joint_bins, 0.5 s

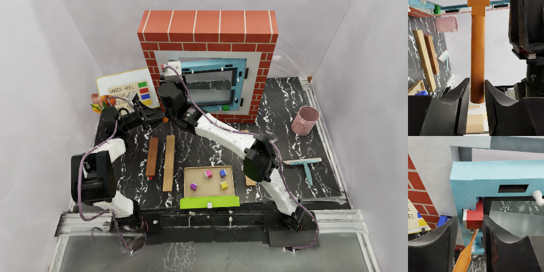R joints 55 130 127 -2 53 3, 457 124 327, 100 4 -4, 4 -100 1, 32. L joints 7 90 43 49 68 -88, 353 179 253, 49 -87 1, -7 -3 100, 18. Camera -179 -1 964, 52 3 -85, -1 -100 -4

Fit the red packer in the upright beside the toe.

136 112 101 138 136 129 92 122 117 117 128 109 127 0
